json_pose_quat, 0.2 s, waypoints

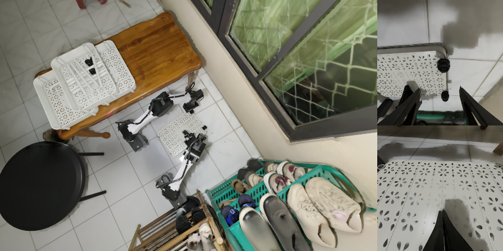R 317 43 72, -9 81 -58, 100 8 -4, 0. L 483 168 171, -2 -10 -100, 100 -8 -1, 68. Camera 236 -124 1402, 12 16 -98, 79 -62 0
{"right": {"position": [0.317, 0.043, 0.072], "rotation": [0.349, -0.607, -0.648, -0.300], "gripper": 0.000}, "left": {"position": [0.483, 0.168, 0.171], "rotation": [0.028, 0.734, 0.677, -0.041], "gripper": 0.068}}

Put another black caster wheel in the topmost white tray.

{"right": {"position": [0.306, 0.032, 0.047], "rotation": [0.323, -0.632, -0.651, -0.268]}, "left": {"position": [0.485, 0.162, 0.135], "rotation": [0.040, 0.717, 0.693, -0.061], "gripper": 0.073}}
